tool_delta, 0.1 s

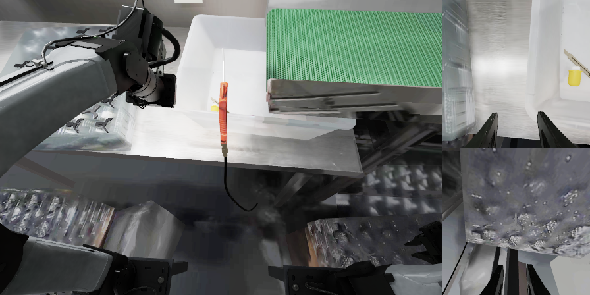R 513 674 21, -21 97 -8, 33 0 -94, 27. L -159 420 357, -4 87 49, 100 7 -4, 45. Camera 559, -2 89 45, 100 2 0

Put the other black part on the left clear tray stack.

R500500500500500500499 L522512467493509497499
